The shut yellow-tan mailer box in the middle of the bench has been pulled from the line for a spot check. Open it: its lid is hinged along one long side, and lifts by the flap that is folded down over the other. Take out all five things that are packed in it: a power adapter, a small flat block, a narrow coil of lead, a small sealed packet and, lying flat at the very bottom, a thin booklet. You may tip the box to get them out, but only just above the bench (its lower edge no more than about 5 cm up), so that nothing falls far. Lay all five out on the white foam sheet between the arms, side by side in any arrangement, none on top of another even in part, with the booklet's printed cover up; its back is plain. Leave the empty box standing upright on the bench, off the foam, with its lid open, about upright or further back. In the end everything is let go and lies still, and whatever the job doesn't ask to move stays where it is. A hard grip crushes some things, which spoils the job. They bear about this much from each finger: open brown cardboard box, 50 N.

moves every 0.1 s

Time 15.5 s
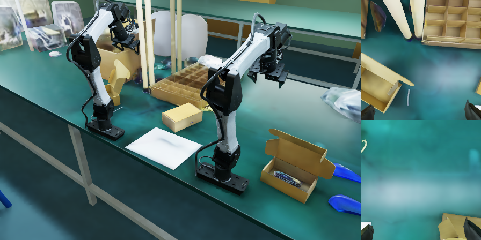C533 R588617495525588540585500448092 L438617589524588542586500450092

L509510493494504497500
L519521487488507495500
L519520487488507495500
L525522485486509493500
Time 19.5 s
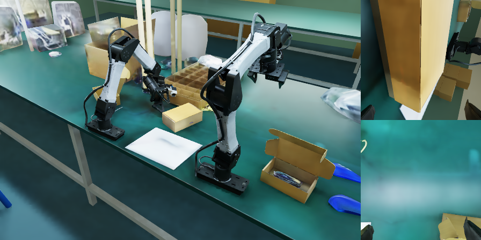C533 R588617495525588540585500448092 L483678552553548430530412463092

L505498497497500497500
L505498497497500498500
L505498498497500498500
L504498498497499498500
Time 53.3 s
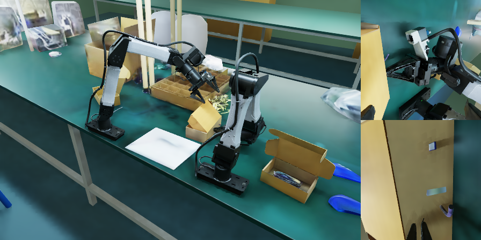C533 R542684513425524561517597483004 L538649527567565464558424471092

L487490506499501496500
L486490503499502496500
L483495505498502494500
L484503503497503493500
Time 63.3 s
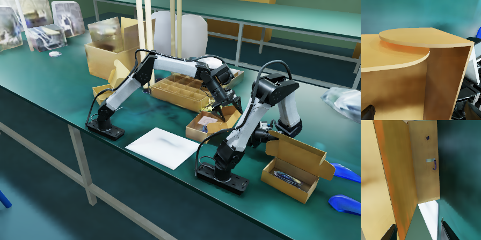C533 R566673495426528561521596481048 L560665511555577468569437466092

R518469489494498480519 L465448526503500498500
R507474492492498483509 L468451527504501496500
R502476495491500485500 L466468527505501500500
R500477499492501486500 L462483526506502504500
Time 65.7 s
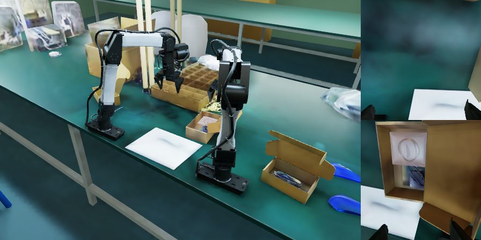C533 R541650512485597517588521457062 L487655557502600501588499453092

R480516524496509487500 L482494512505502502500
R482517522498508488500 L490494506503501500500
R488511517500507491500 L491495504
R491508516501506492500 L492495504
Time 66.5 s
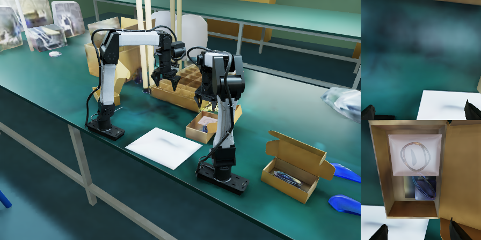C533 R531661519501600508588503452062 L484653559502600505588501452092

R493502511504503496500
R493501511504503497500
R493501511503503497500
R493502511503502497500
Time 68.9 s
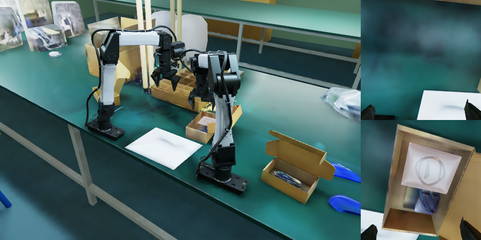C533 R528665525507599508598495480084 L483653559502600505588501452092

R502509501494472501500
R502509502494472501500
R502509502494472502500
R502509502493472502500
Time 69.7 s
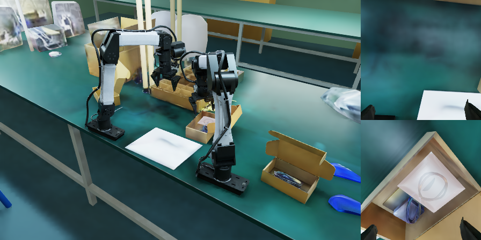C533 R530670528508600503594492532084 L483653559502600505588501452092

R502509499492472502500
R502510499492472501500
R503510499492472501500
R504510498492472501500
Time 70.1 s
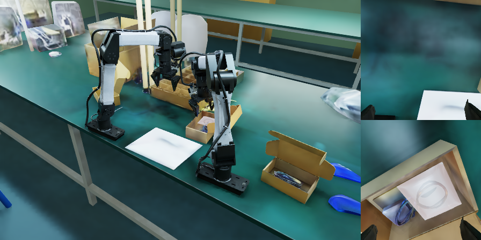C533 R530672530508600500582493556084 L483653559502600505588501452092

R504509498492472501500
R504509498492472501500
R505510498492473501500
R506510498492473501500
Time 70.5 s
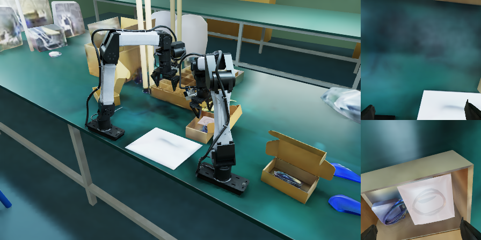C533 R530674531509600498565496576084 L483653559502600505588501452092

R506510498492473500500
R506507497493480500500
R505505496495487500500
R505503495496493501500
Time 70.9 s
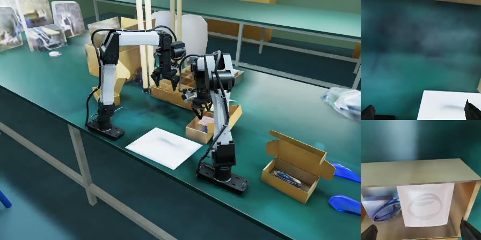C533 R531676532510599496550498586084 L483653559502600505588501452092

R504503495496496501500
R504503495496498501500
R504503495497499501500
R503503496497499501500
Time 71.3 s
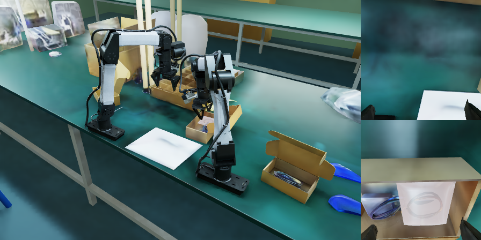C533 R532676531510599495548499588084 L483653559502600505588501452092

R501503496
R500503497
R499502499
hold
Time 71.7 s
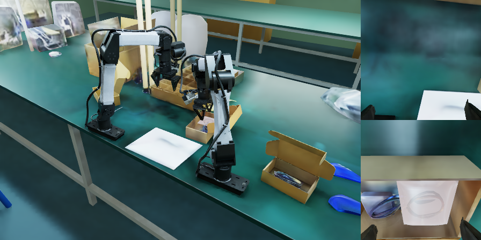C533 R532677531511599493547501588084 L483653559501600505588501452092

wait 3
R501507497499501499500
R503514495498501497500
R503520494498501497500
R503524494498500497500
R502522495
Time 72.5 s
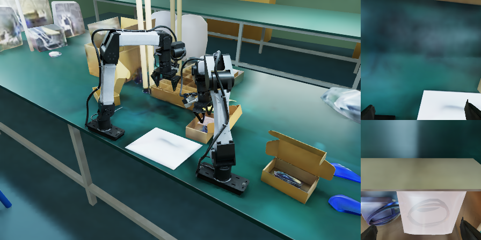C533 R532681530511599492547502588084 L483653559501600505588501452092

R502520495
R501514494
R501510493
R500507492
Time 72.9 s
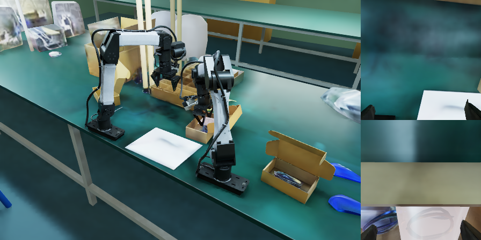C533 R532684529511599491547502588084 L483653559501600505588501452092

R499506491
R497505488
R497504486
R497502486
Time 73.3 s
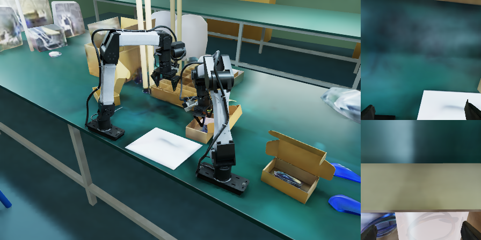C533 R532685529512599493547501588084 L483653559501600505588501452092

R497501487
R500500492
R502500496
R503499499
R503498501
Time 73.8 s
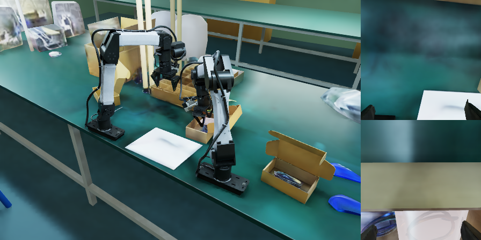C533 R532685529512599493547501588084 L483653559501600505588501452092

R503499503
R503501504
R503502503
R502505502
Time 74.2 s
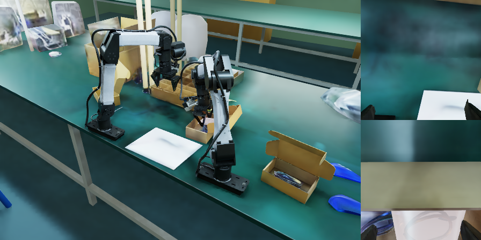C533 R533685530513599491548502588084 L483653559501600505588501452092

R502507501
R502507501
R502506500
R502506499
R502506499
R502505499
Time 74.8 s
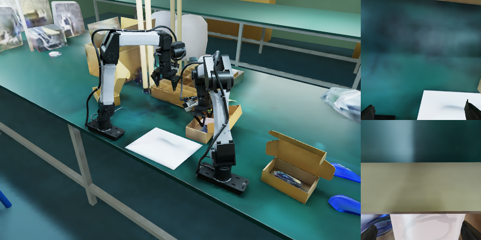C533 R533685530513599491548502588084 L483653559501600505588501452092

R502505499
R501505498
R501504497
R501503497
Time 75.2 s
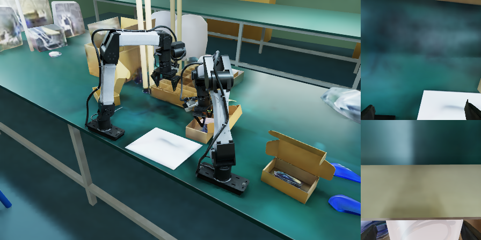C533 R533686530512599492548501588084 L483653559501600505588501452092

R500502497
R500502497
R500502497
R500501497
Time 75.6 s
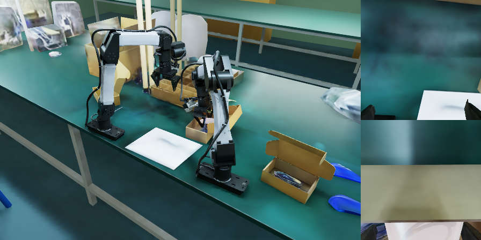C533 R533686530513599492548501588084 L483653559501600505588501452092

R500501498
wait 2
R500501499500501500495
R500500499500501501495
R500500498499500501492
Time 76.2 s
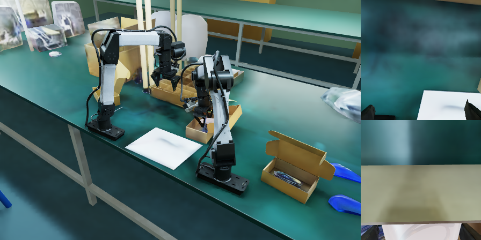C533 R534687531513599493548500588079 L483653559501600505588501452092

R500500498499500500492
R499500498499500501492
R499500498499501501492
R499500498499500501492
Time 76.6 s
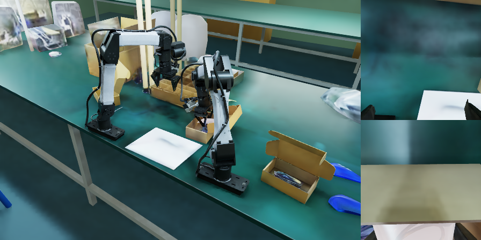C533 R534687531514599493548500588068 L483653559501600505588501452092

R499500498499500501492
R498500498499500501492
R498500498499500501495
R499500498499500501495
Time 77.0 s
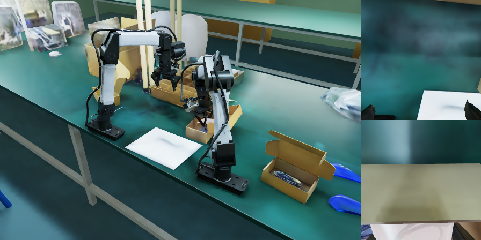C533 R534687531514599493548500588065 L483653559501600505588501452092

R495477500499500501506
R492455502
R483454501504501501500
R475463503511501500506
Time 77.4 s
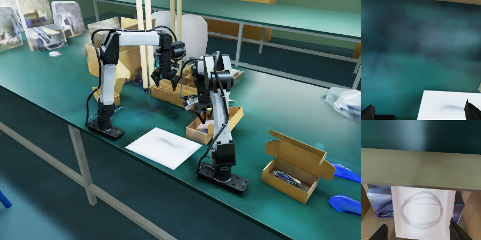C533 R533680525513597482548510587062 L483653559501600505588501452092

R471468495512501500500
R469471487512501500506
R500500500500500500500
R500500500500500500506
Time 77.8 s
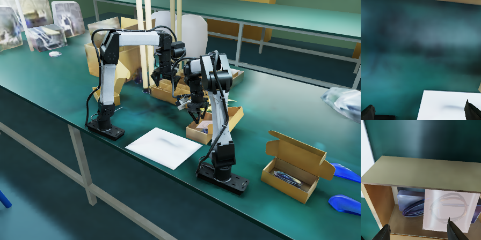C533 R525677519512597480548511587056 L483653559501600505588501452092

R502500506
R497492508506498500506
R497491510507498500500
R498491510507498499506
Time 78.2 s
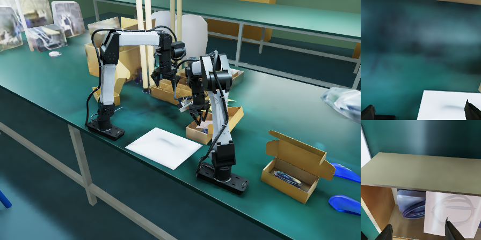C533 R526679518512597478549514586051 L483653559501600505588501452092

R498491510507498499500
R498491510507498499506
R499491510507498499500
R500491509506499499506
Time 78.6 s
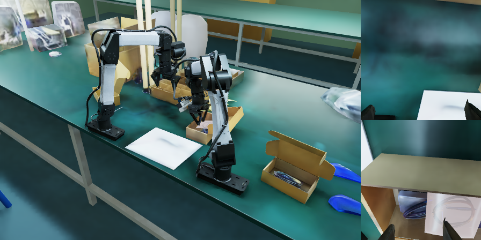C533 R526678518512597478548514587047 L483653559501600505588501452092

R500492508505499500500
R501494507504500499506
R500496506503500499500
R500497505502500500506
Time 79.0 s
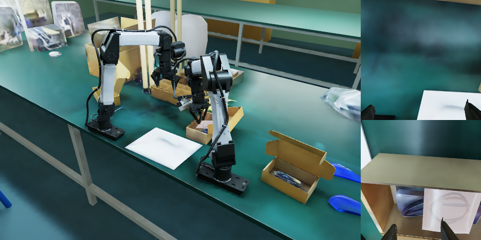C533 R526677519513597481548511587043 L483653559501600505588501452092

R500497505
R500498503502500500506
hold
R500500500500500500506
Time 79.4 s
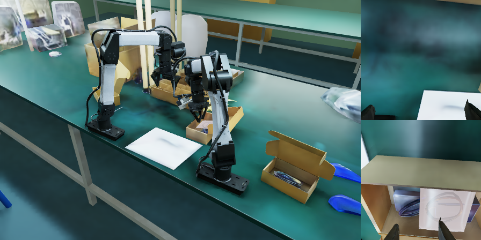C533 R526676520512598483547509588038 L483653559501600505588501452092

hold
R500501499499500500506
hold
R500501499499500500506
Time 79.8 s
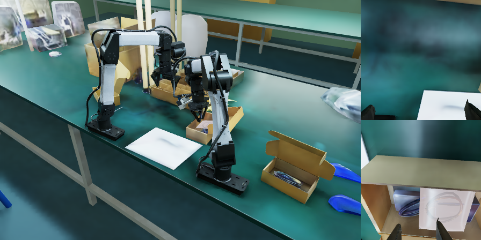C533 R526676520512598483547509588034 L483653559501600505588501452092

hold
R500501500499500500506
hold
R500501500500500500506
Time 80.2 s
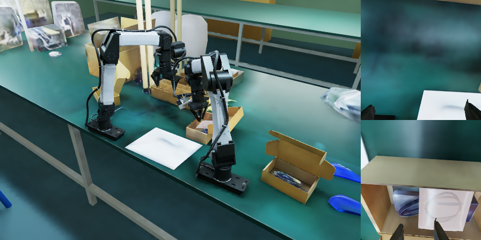C533 R526676520512598484547509588028 L483653559501600505588501452092

hold
R500502499499500500506
R500502498
R500502499499500500506
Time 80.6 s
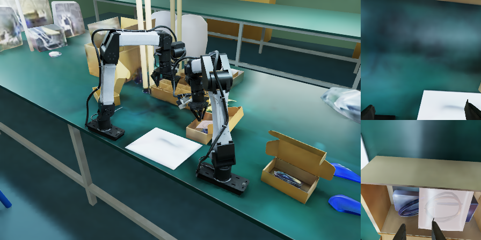C533 R526676520512598484547509588024 L483653559501600505588501452092

R500502499
R500502499499500500506
R500502499
R500502499499500500506
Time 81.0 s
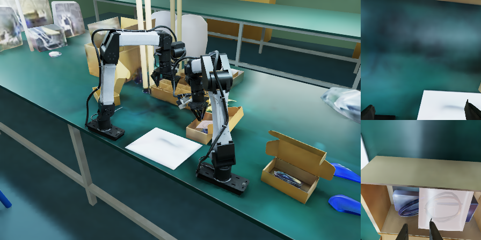C533 R526676520512598484547509588019 L483653559501600505588501452092

hold
R500502499500500500506
hold
R500502499499500500506
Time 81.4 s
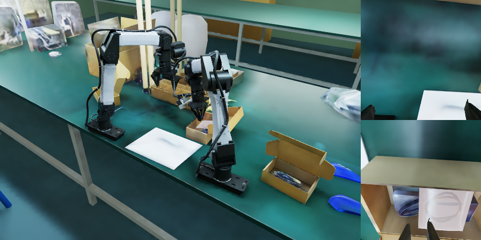C533 R526676520512598484547509588015 L483653559501600505588501452092

R500501498
R500502499499500500506
hold
R500502499500500500506
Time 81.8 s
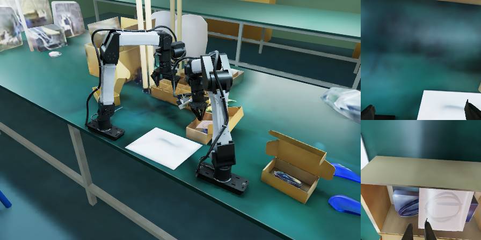C533 R526676520512598484547509588010 L483653559501600505588501452092

R501501499
R501501498499500500506
R501501498
R501501499499500500506
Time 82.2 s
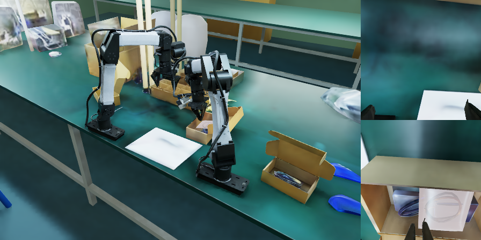C533 R526676520512598484547509588005 L483653559501600505588501452092

hold
R500501499500500500506
hold
R500500499500500500506
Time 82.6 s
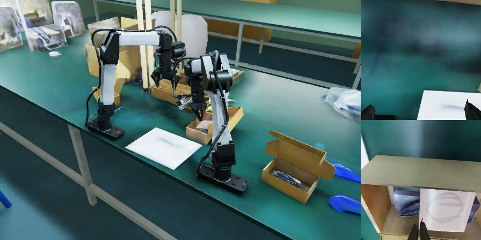C533 R526676520513598483547509588001 L483653559501600505588501452092

hold
R500499500500500500506
hold
R503501506502501500540
R505502512504501500540
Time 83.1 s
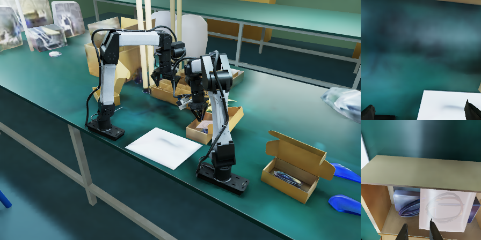C533 R526676520512598484547509588030 L483653559501600505588501452092

R504501510503501500540
R506502511503501499540
R507502512504501499538
R508502514504501499518
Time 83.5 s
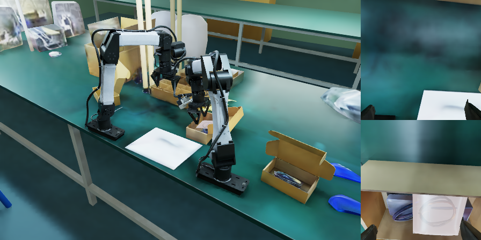C533 R526677522512598486547507588084 L483653559501600505588501452092

R508500510503501499500
R507500510503501499500
R507500512504501499500
R507500513504501499500
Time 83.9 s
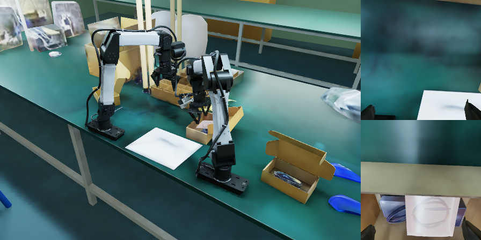C533 R527678525511599488548505588088 L483653559501600505588501452092

R508501513504501499500
R507500511503501499500
R505499508
R504498507
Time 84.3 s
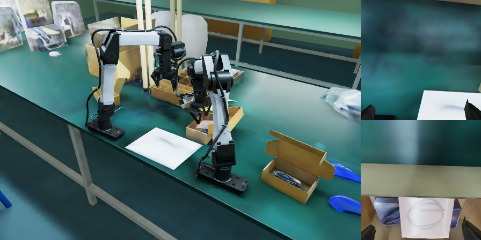C533 R528679526511599490548504588088 L483653559501600505588501452092

R504498507
R504498507
R504498507
R503498507
R501497506
R500498504
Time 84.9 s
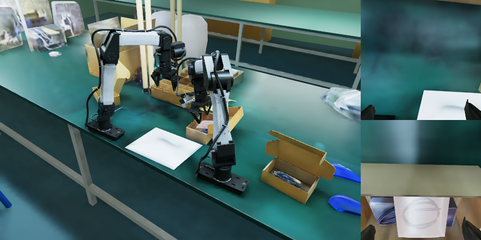C533 R529678527512599491549502587088 L483653559501600505588501452092

R500499502
hold
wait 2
R502508501
R503515501500501500500
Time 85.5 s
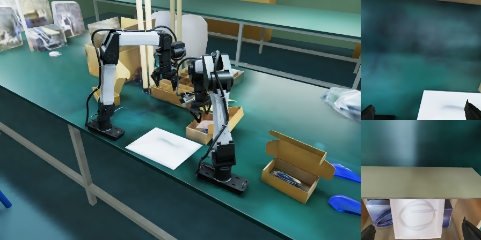C533 R529679529512599494549500587088 L483653559501600505588501452092

R504516498
R503519491496501499500
R503520489496500499500
R502520488496500499500
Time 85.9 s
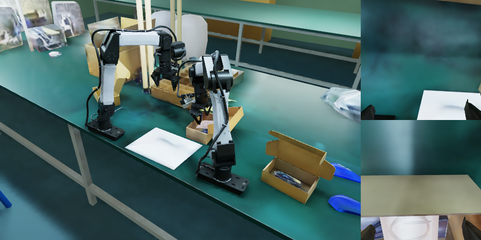C533 R529683531512599495549499587088 L483653559501600505588501452092

R502517488495500499500
R502516488495500499500
R502516489496500499500
R502516489496500499500
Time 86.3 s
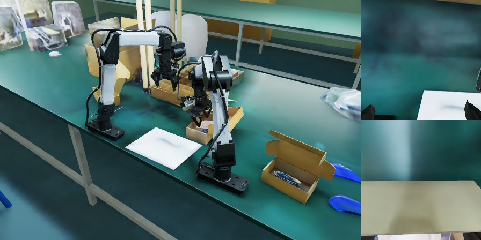C533 R529686531512599495549499587088 L483653559501600505588501452092

R502515488496500499500
R502512488496500499500
R502509488496500499500
R502508489496500499500
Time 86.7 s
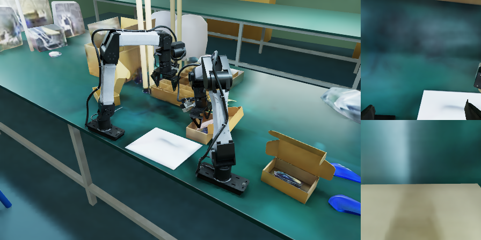C533 R530687531512599494549499587088 L483653559501600505588501452092

R502507489496500499500
R501507489496500499500
R501506491
R500503494
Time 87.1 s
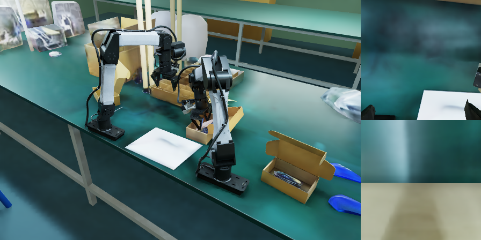C533 R530689529513599492549501587088 L483653559501600505588501452092

R500501497
hold
hold
R499500499500500500495
R499500499500500500495
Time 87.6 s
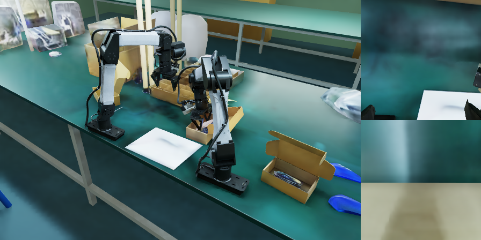C533 R530689528513599491549501587085 L483653559501600505588501452092

R500500499500500500492
R500500500500500500492
R499500500500500500492
R499500500500500501492
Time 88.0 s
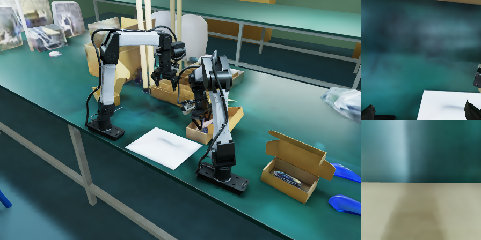C533 R530689528513599491549501587074 L483653559501600505588501452092

R500500500500500501492
R500500500500500500492
R499500500500500500492
R499500500500500500495
